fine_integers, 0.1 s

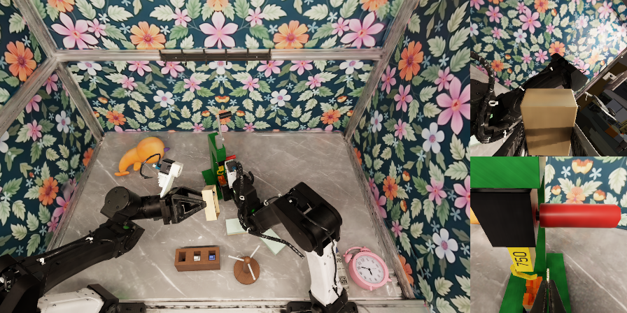R 433 -32 102, 90 36 -26, 37 -93 1, 1. L 200 20 320, 2 -99 16, -75 10 66, 46. Camera -125 -60 885, 64 0 -77, -1 -100 -1
43343,-3241,10161,-22828,-4495,-17606,149,20042,2019,31956,13258,-5802,7060,4591

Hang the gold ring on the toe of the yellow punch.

43149,-2490,10167,-22921,-4441,-17582,0,20067,2020,31958,13255,-5811,7055,4280
